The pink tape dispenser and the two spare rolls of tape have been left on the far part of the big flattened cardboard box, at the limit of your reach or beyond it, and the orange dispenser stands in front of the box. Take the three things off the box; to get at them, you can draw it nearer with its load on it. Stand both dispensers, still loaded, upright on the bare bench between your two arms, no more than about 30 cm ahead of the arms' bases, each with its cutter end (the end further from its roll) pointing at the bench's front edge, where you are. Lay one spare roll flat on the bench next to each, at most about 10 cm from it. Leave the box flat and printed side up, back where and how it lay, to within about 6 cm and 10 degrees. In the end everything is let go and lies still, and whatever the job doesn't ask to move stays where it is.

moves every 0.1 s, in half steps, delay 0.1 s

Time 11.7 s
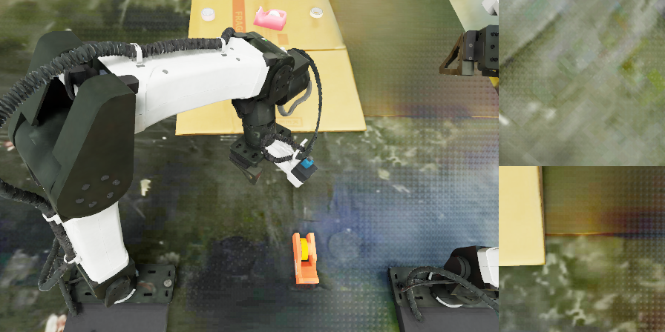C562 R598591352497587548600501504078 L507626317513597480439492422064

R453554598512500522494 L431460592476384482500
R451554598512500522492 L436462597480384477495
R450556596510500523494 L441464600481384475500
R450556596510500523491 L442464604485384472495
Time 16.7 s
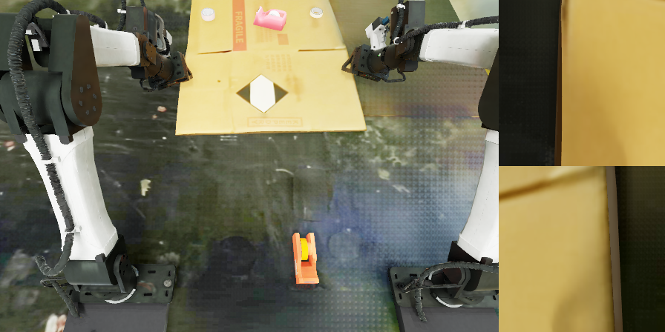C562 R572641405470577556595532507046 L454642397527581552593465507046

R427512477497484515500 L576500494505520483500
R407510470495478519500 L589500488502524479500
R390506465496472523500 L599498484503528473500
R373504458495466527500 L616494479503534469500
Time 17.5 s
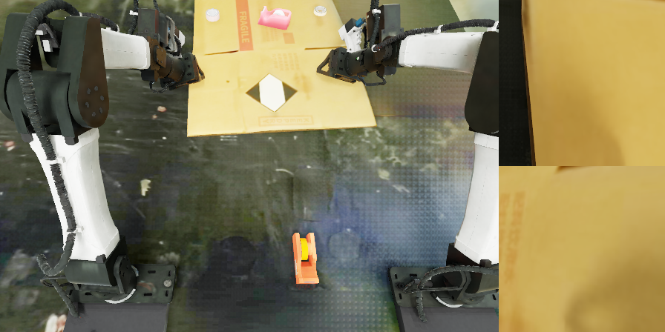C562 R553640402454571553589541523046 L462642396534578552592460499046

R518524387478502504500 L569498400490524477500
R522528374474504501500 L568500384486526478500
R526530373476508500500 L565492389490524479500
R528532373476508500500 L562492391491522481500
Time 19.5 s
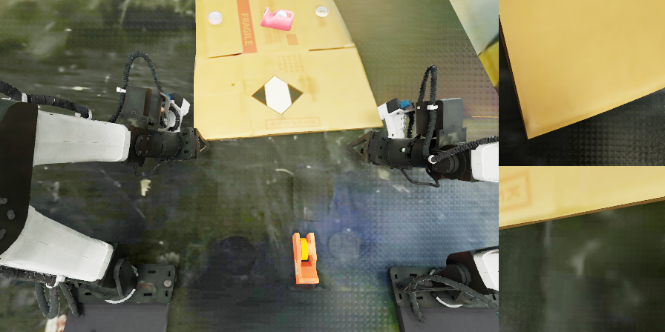C562 R565641338456573552588545512046 L470644339547578541588454488046

R517512458495508495500 L515488471503506491500
R516514467493506495500 L516488479503506493500
R513514473493506495500 L516488487503506493500
R512514476493506495500 L516490487503506493500
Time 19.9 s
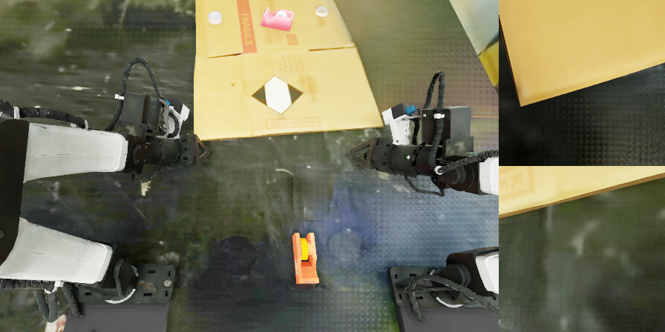C562 R565640335456573553588546511046 L470644336548578541587453487046

R512514476493506495500 L514490487503504493500
R512514476493504495500 L514490487503504493500
R510512478495504495500 L513490492503504493500
R506508487 L510490498503504493500
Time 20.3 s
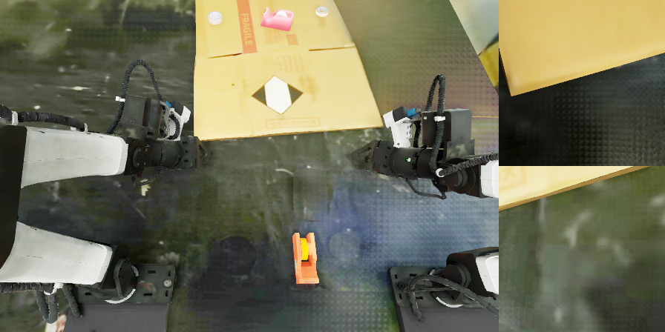C562 R566641333458574552589545509046 L471644334549578540587453487046

R503504493 L506492501
L504494501
L500496502
hold
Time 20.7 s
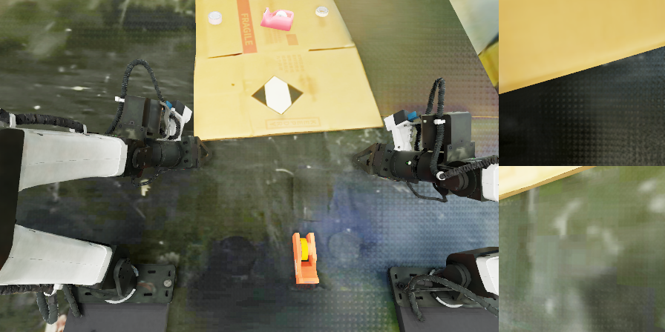C562 R567642331459575552590543507046 L472643334551576540586450485046

hold
hold
hold
R505484505 L492488503
R512468508 L489474506
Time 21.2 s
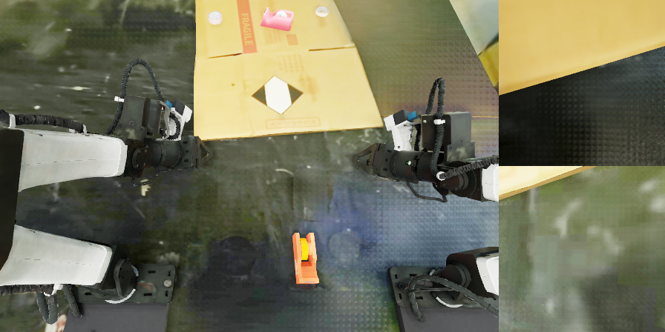C562 R567642331459575552590543507046 L472642334552576540585450485046

R526438530 L479448516500496502500
R534412555504498497500 L467428528499494504500
R534418598506496497500 L465428563501488508500
R527446615503490495500 L466444583500486510500
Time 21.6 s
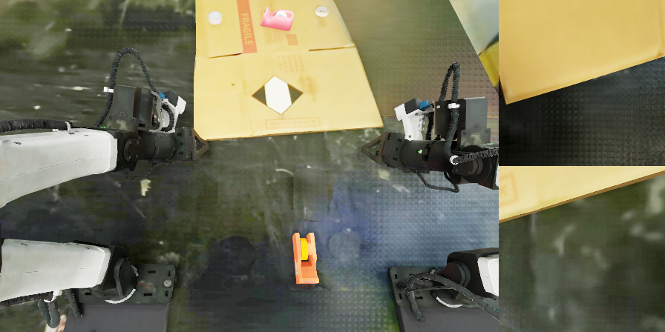C562 R571634337463576554591542504046 L470635338551574544585450486046

R521486628497488494500 L469480601496482513500
R520508635495488495500 L466510616491478516500
R520506643501488494500 L462524629491474518500
R521498651505490495500 L458520638493470519500
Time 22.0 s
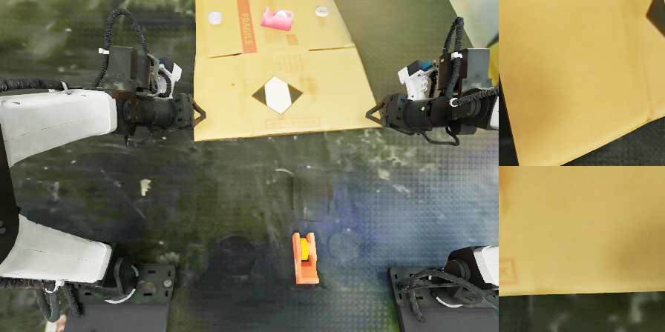C562 R575630357465577553592538505046 L469628354547574548587452489046

R523500652505490495500 L457514642497468519500
R525504652503492495500 L455514642497468519500
R529510649501492494495 L455520632495468517500
R530516645499492494495 L453526624493470518500
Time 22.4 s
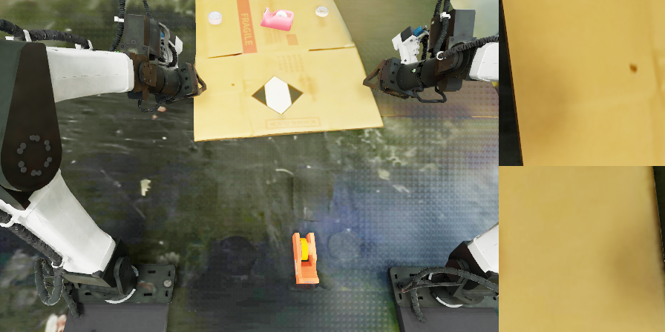C562 R578629383467576555593535508045 L467628376538575554590457497046

R529528625497494494500 L456544595491474516495
R529540605495494495500 L458564571490476514495
R524566563491494496500 L462576537490482512500
R520582533491496496500 L467576522490484510500
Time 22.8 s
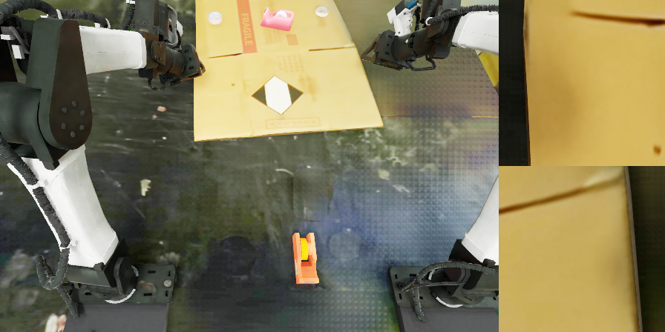C562 R581629404467576557594532511041 L465631390531577556592460504042

R516584509491496497500 L471560519496488509500
R515572505495498497500 L471550521499488508500
R512562508 L479546520501490508500
R506560509 L486550515499490508500
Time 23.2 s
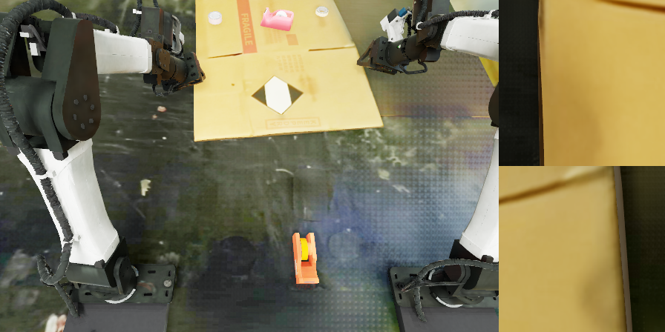C562 R581636406467578553594532510041 L464637391529578556592461506042

R496556509 L496548511496490509500
R485550507 L505546505493490507500
R474544505500494502500 L513540504495496505500
R462538503499490506500 L525532504496502501500
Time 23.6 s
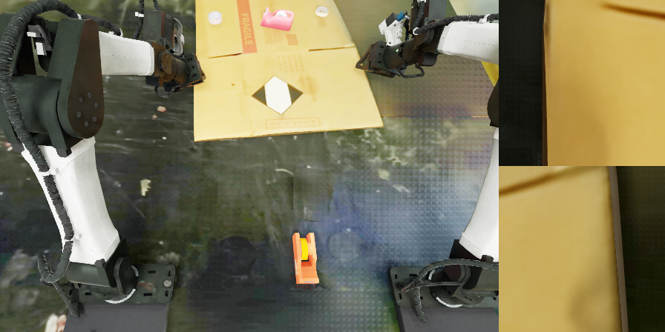C562 R581639406468578554594531510041 L465639392528577557592461508042

R455534500498488511500 L531526505498504498500
R453534496496486513500 L533526504499506496500
R457534496497486515500 L533524504499508496500
R460534495497488515500 L531526503497508494500
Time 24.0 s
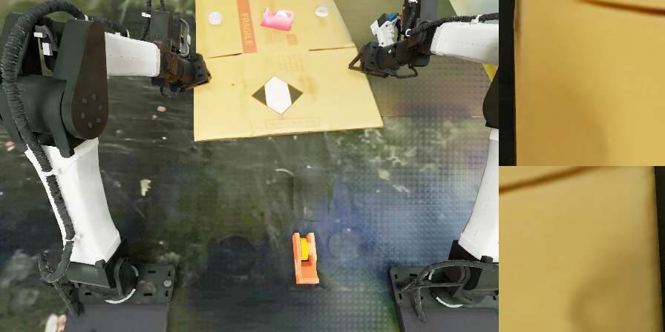C562 R575639405465578553593533514041 L469638392530576557591460505042

R471534497496490511500 L521530502495504497500
R482536499496492509500 L513532502
R486536501497494509500 L507532503
R488536502497494509500 L505530503
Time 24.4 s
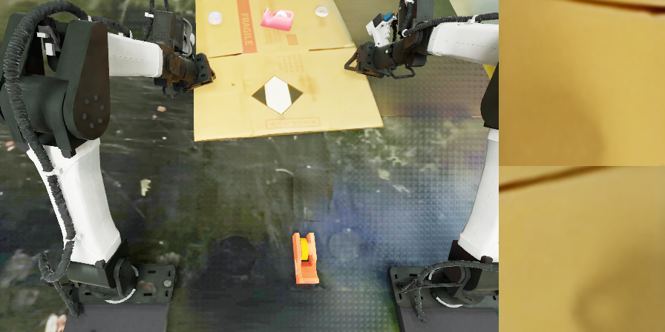C562 R573639404462577551592535517041 L471638392534575557591458502042

R488536502497494507500 L505530503
R490536502497494507500 L505532503
R492532501497496507500 L505526503
R494520503 L503514506
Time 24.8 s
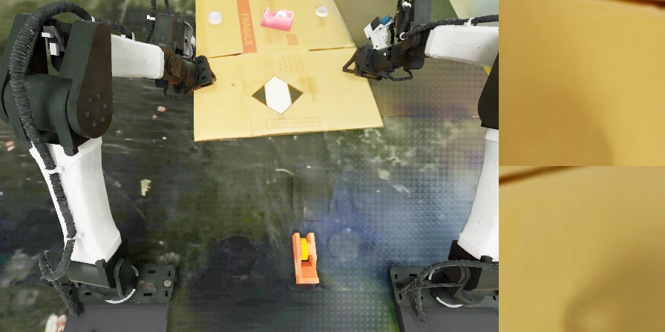C562 R572641404460576551591537517041 L471640392534576556591458503042

R498520500 L503514504
R501518496 L502514500
R501518496 L499514496
R503516495 L499512494
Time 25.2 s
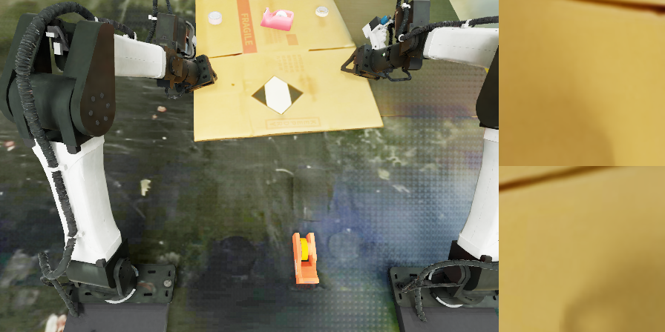C562 R571641405458575551590538519041 L472640393534575556590457502042

R503516495 L499510494
R503516495 L499510494
R503516495 L499510494
R510502498495502497500 L489498496497498505500
R516488501495504495500 L479488496495494507500
R541488505496510491500 L455488496494490511500
R567490508498516486500 L432490494494484513500
R577494510499516484500 L422498494495482515500
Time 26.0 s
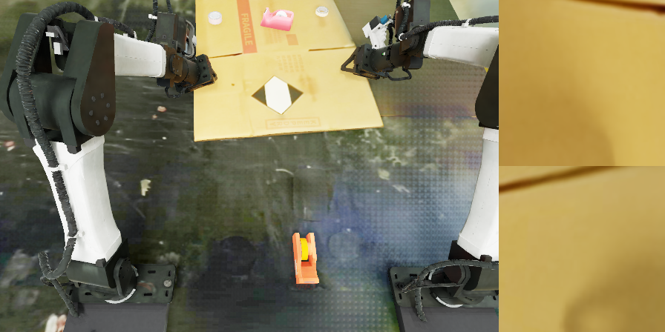C562 R571641405457575551590539519041 L472640393534576556591458503041

R592500512499518482500 L415504493495482515500
R585512509499516484500 L417514493495484515500
R568524504497514484500 L423524491495484515500
R547530502498510486500 L429530488495486515500
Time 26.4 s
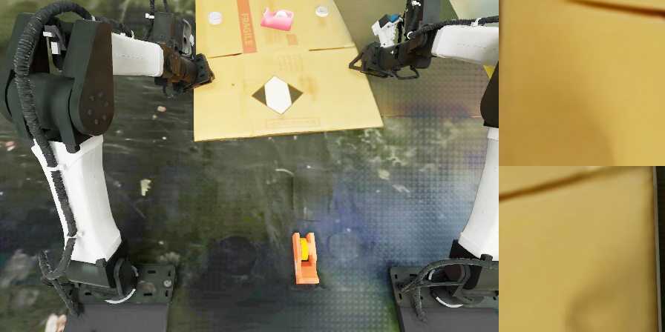C562 R577640407460575553591538516041 L470640394533576556591458504041

R538536499496508487500 L435536487493486516500
R538538499498508486500 L439540487493488516500
R538542499498508486500 L440546484493488516500
R538540499498508486500 L440544484493488516500
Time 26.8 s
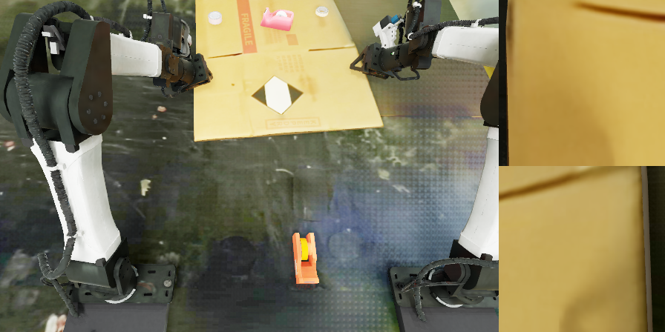C562 R578641407460574554591537516041 L469640394532576557591458505041

R538542495496508487500 L441542486493488516500
R539542491493508485500 L440542484493488516500
R539540491491508485500 L440542484491488516500
R539540491491508485500 L440542484491488516500
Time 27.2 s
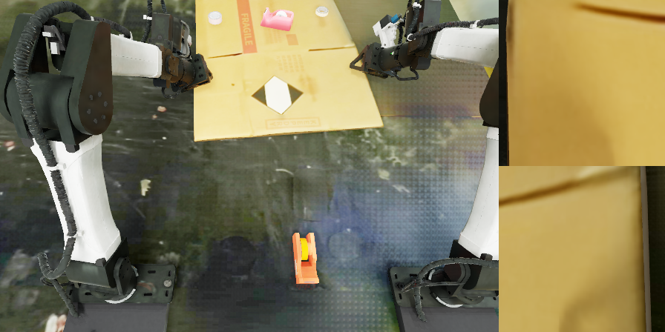C562 R578641408460574555591537516041 L469640395532575558591458505041

R537540491491508485500 L440542484491488516500
R539540491492508487500 L440542484491488516500
R539540491492508487500 L440542484491488516500
R529514493492508487500 L455516488491488516500
R519490494492508487500 L470492491491488516500
R535474494492508487500 L449476487491488516500
R551460491492508487500 L428462483490488514500
R550460493494508487500 L432460482494490511500
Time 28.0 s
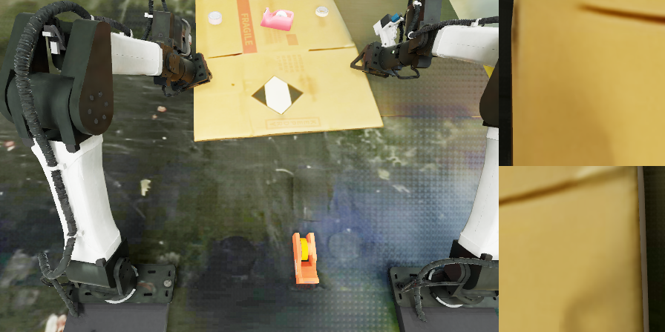C562 R578640408461575553592537515041 L468640395530577557591460506041

R544460494498508488500 L436458483496492511500
R535466500502506487500 L447466485497492509500
R527468503504504489500 L457468489499494508500
R525478504504504489500 L467474496503496508500
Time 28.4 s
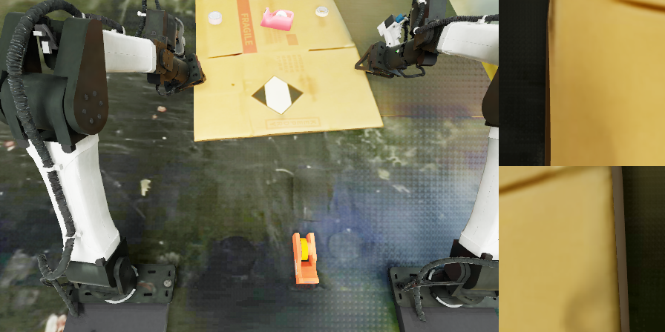C562 R581641407463578551592536512041 L464641393527580553592462511041

R525490504504504489500 L469482499507496507500
R525502504504504489500 L470494501507496507500
R523514504504504489500 L470506501507496507500
R523522504504504489500 L470510503507496507500
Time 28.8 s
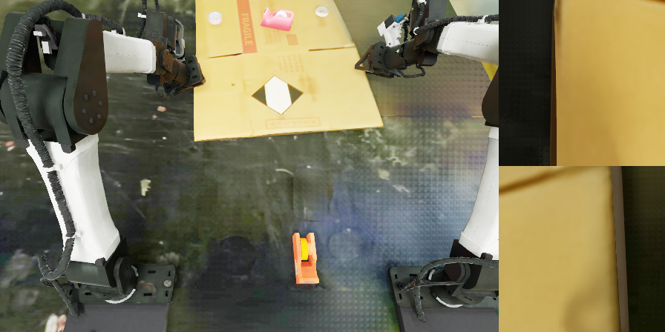C562 R581641407463578551593536512041 L464642392527581553592462511041

R525526504504504489500 L470514505507496507500
R523520506504504489500 L470512505507496507500
R524514508506504491500 L470510505507496507500
R524514508506504491500 L470516501505496507500
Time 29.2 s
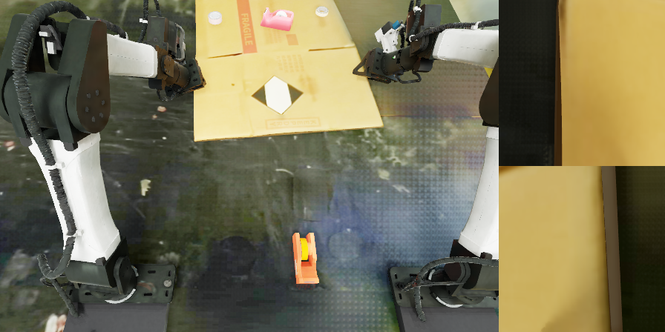C562 R581645406463578551593536512041 L464644392527580554592462511041

R523520504504504489500 L469520497503496508500
R523520502502504489500 L469520495501496508500
R524518500500504490500 L470518493499496506500
R524518498500504490500 L470518491499496506500
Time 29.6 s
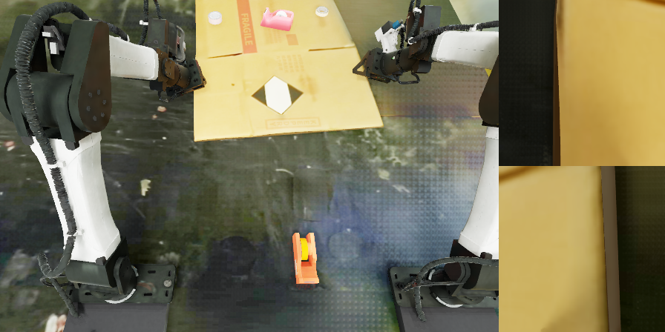C562 R581645407463576553593536513041 L464644394527578556592461510041

R524516498498504490500 L470518489497496507500
R524516496498504490500 L469518487497496507500
R524516496498504490500 L469518487497496507500
R521516494498504490500 L469518487495496507500
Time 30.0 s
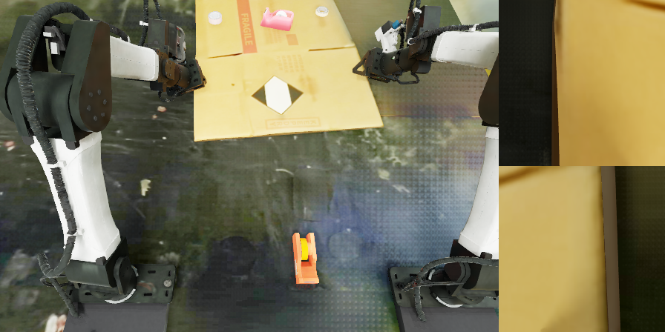C562 R581645408463576554593535514041 L464644394527577557592461509041

R521516494497504492500 L471516485493496507500
R519516493495506493500 L472518483493496507500
R519516493495506493500 L472518483493496505500
R519516493495506493500 L474516482491496506500
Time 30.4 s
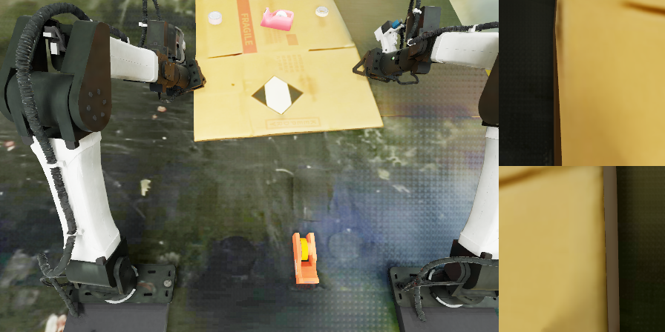C562 R581645408463575555593534515041 L463644395527576559592461507041

R519516493495506493500 L474516482491496506500
R519516491493506495500 L476518482489496506500
R519516491493506495500 L478518482489496506500
R517516491493506495500 L480516481491496506500
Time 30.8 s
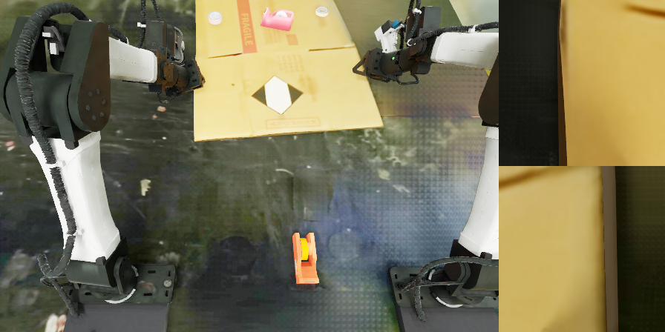C562 R581645408464575555593534515041 L463644395527576559592462507041

R517514491493506495500 L481514483491496506500
R519514491493506495500 L483514483491496504500
R489510486493502497500 L511508484492498501500
R460504483492500499500 L538500487492500499500
R438502475491494504500 L560496485493508495500
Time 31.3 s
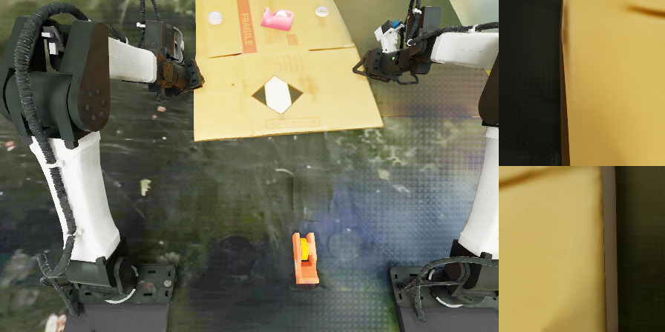C562 R581645408464575555593534515041 L462644395527576559592462507041

R421502469490488510500 L574492485494512489500
R399500459487480517500 L594486481497520482500
R379498451486474523500 L614480479498528478500
R361496442483468528500 L632476474499536474500
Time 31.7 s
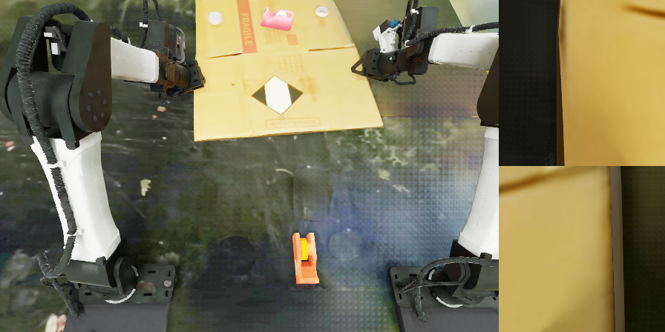C562 R580645409465575556593533515041 L464644395526576559592462508041

R340494433482460534500 L645472470499542470500
R342492433481462532500 L639474469499540470500
R344494433481462532500 L637474469499540470500
R346494422479462532500 L635476459497540470500
R348496410479464532500 L633478450495542470500
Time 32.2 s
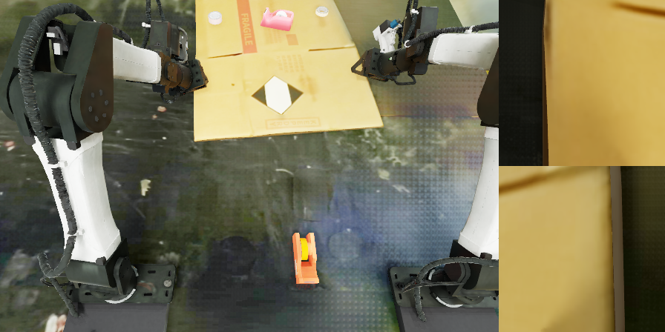C562 R580645409465575557593533515041 L465644395527576559592462507041

R350496387477466533500 L629482428492542469500
R352498364473466533500 L626484408490544469500
R355500337465468533500 L624486386486546470500
R359504324461468533500 L620490375483546471500
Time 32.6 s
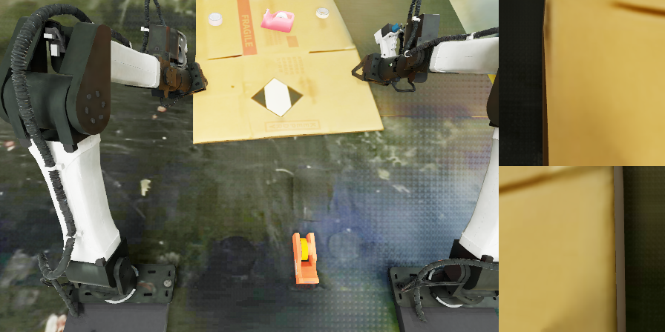C562 R580645404466572560594531516042 L465644392527575560592462506042

R364504323463470533500 L617492371482546469500
R500500500500500500500 L500500500500500500500
R500500500 L500500500
R494494511 L507500529
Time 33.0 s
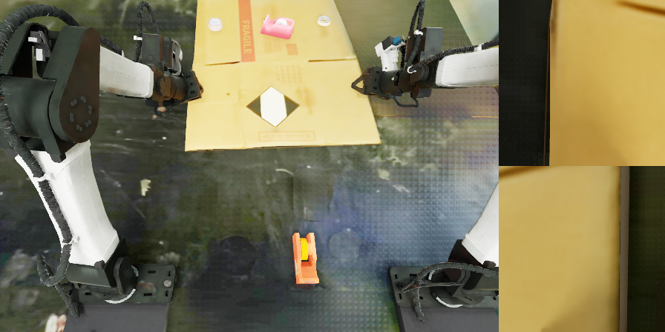C562 R578645394465573559594532515042 L462644387526575561593463506042

R486500488 L515500518
R488496490 L515500516
R488496490 L516502511
R488496490 L516500509
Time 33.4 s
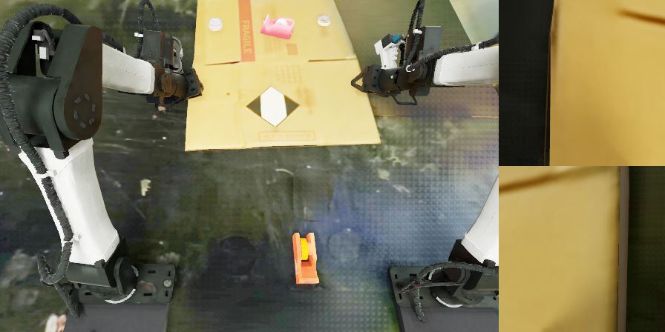C562 R578645396465572560593532516041 L462644388526575561593463507042

R488496490 L516500507
R490496490 L516502507
R480498489486502502491 L521500506493510497495
R468498490478508504490 L525498506489514496495
R445492486479500510493 L547494502492522489492
R421492480482490515500 L567490498495526485493
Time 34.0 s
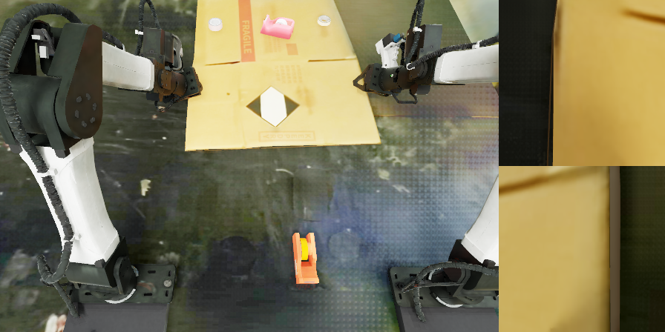C562 R579645396468574559594531512034 L462644389525577558593464507038

R402488475488480523500 L588484494500532480495
R383486468487472529500 L604480491502536475500
R367484463488466535500 L620476489503540471500
R350480456487460539500 L635472484502544467500
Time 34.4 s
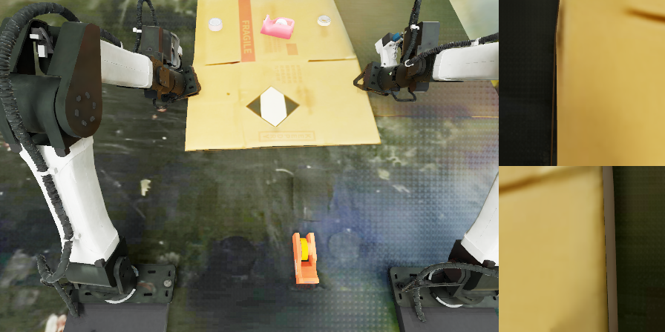C562 R579645396471576558595530509033 L461644389526578557593464507034

R352480458487462539500 L633472484502544467500
R354480457487462539500 L631472484502544467500
R354480457487462539500 L631472484502544467500
R354480457486462537500 L631472484502544467500
R354480457486462537500 L631472484502544467500
R354480457487462539500 L631472484502544467500
R354480457487462539500 L631472484502544467500
R354480457489462539500 L631472484502544467500
R354480457489462539500 L631472484502544467500
R354480457487462539500 L631472484502544467500
R354480457487462539500 L631472484502544467500
R354480457489462539500 L631472484502544467500
R354480457489462539500 L631472484502544467500
R500500500500500500500 L500500500500500500500
hold
R493498497 L506498499
R489500496 L514498498
R491496496495500505494 L511494496500504498495
R493494497491502508494 L508490497498506498495
R491494497491500508495 L509490496498506498494
R489492498493500507500 L511492496498506500495
R468494494494494513500 L532488496501512494500
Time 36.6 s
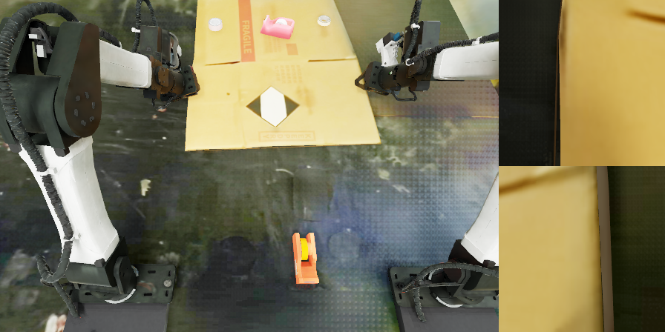C562 R580645396472576558595529508028 L461644389526578557593464507030

R447494489495486517500 L554486494502518489500
R423490481494480523500 L577480488501526484500
R400488475493472530500 L596478483502532477500
R378484467492466536500 L614472479503538473500
R354480459491458540500 L635468474502546467500
R357480461491458540500 L633468474502546467500
R359480460491460540500 L633468474502544467500
R361482448489460541500 L631470462502546467500
R362484435489460541500 L630472452500546467500
R366486408487462541500 L628476430498548468500
R369490383483464542500 L626480408492548467500
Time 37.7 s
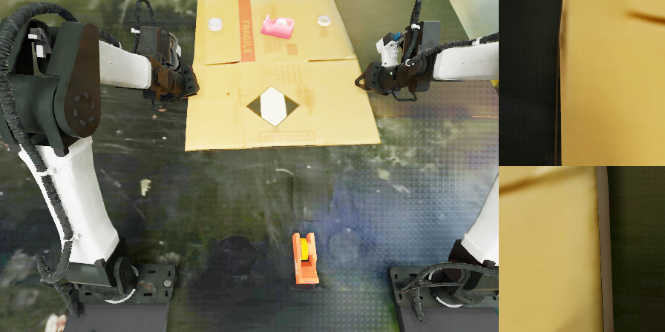C562 R580645396472575559595529509028 L461644389527577558593463506029

R373492360477466541500 L624482388488550466500
R376496354473466540500 L624486376484548466500
R381496357475468539500 L622488374483548464500
R384494362478468538500 L620488375483548464500
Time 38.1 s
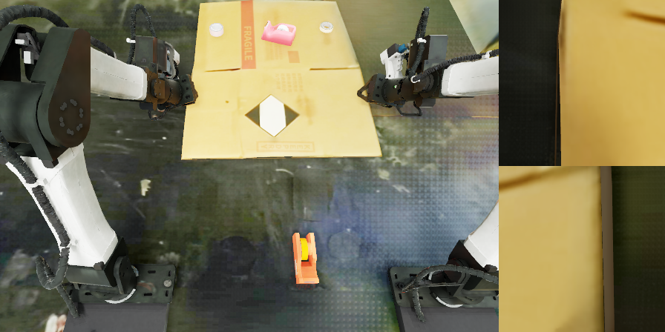C562 R579645384471575559595530508028 L460644381528576558593464503028

R386492366480470538500 L618488377483548464500
R391492369480470536500 L614488380483546464500
R394490373482472536500 L614488378481546465500
R396490376482472536500 L612488378481546465500
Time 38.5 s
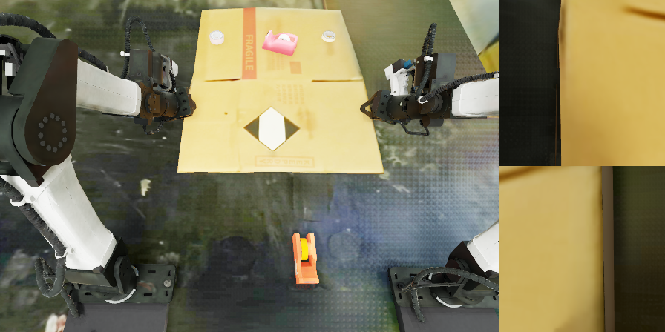C562 R579645371471576558595531506028 L460644371529577557593464501028

R399488378484474535500 L610488377481546465500
R403486381486474535500 L608486377483546464500
R405486381486474535500 L607486375483546464500
R408484385488474535500 L606486377483544462500
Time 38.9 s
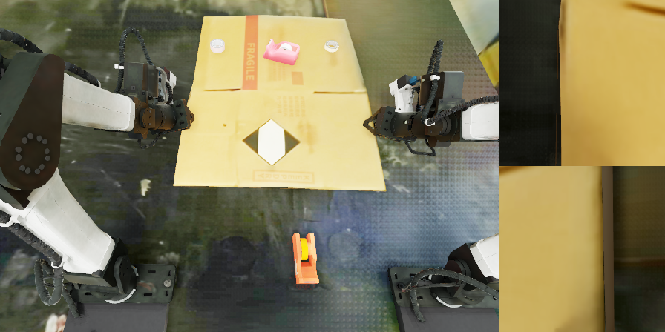C562 R579645358472576558595531504028 L460644362530577556593465499028

R411484388488476535500 L604486378483544462500
R413482392490476534500 L602486380483544462500
R416482395490476534500 L602486380483544464500
R419480401490476534500 L601486382483544464500
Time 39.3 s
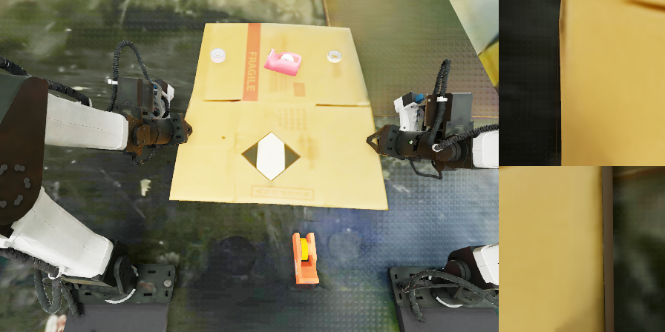C562 R579645346474577558595531502028 L459644352531577555593464497027

R419480413492476536500 L600486390481544465500
R421480425492476534500 L600486401483542464500
R421478445492474534500 L599486417483542464500
R422480459492474534500 L600486425483540464500
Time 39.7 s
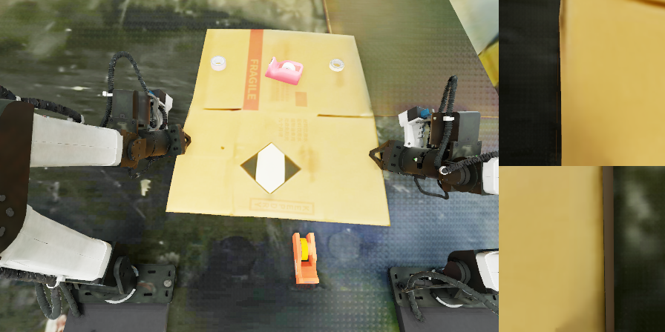C562 R578645337474577559595532500027 L459644345532577554593464495027

R421478468492474534500 L600486433483540464500
R421478469492474534500 L600484433483540464500
R421478469492474534500 L600484433483540464500
R421478469492474534500 L600486433483540464500
R421478469492474534500 L600486433483540464500
R421478469492474534500 L600484433483540464500
R425478467492474534500 L604484434483542462500
R429480466494476534500 L608484434483542462500
R438480460494480532500 L617482436483546462500
R447480457494482532500 L627482436483548460500
R455482455494484532500 L635480439483550460500
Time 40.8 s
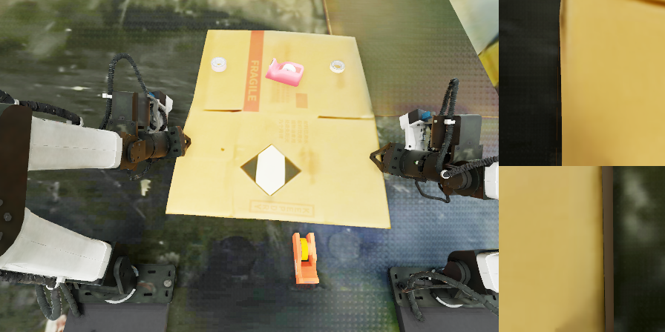C562 R579645335475577559595532500027 L460645344533578554593465495027

R460482456494486532500 L640480444483552460500
R462482458494486532500 L643480446483552460500
R464482458493486530500 L645478449483554460500
R459482465495486529500 L639478448484552458500
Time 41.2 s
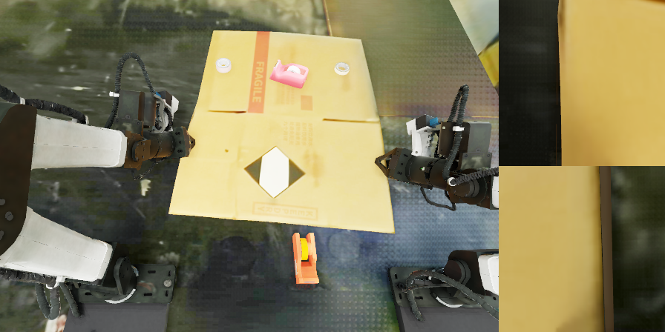C562 R581645332476577559594533496027 L463645344534579552593465492028

R455482467495484529500 L635476449484550458500
R500500500500500500500 L500500500500500500500
R500500500 L500500500500500500500
L504498497
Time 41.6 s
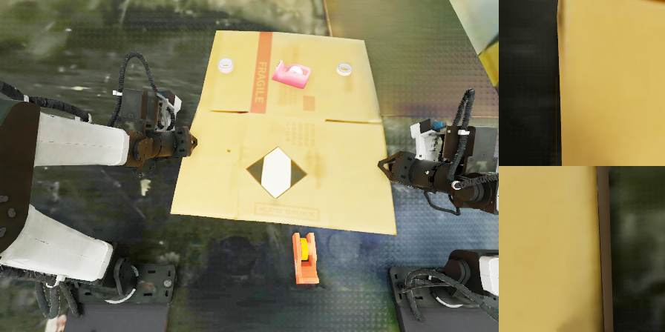C562 R582645330475577559594534495027 L463645344534579551593465491027

R494496499 L509498492
R494496499 L509496492
R494496499 L509494492
R494496499 L508492490
R494496499 L508492490
R498480498 L507478493
R500462500 L505464493
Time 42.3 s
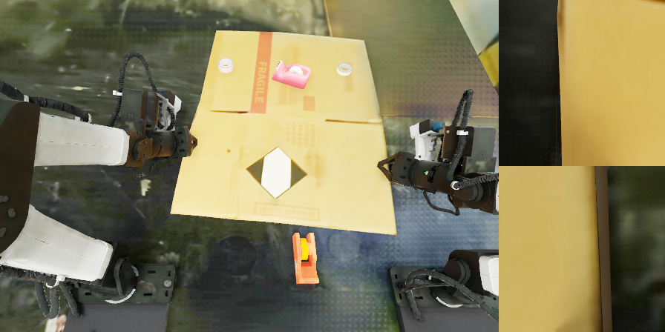C562 R582645329476577559594534495027 L463645344534579551593465491027

R502448502 L503450493
R504438509 L502438498
R501418530509496503500 L506430509504504497500
R499396551514494501500 L512420522508506497500
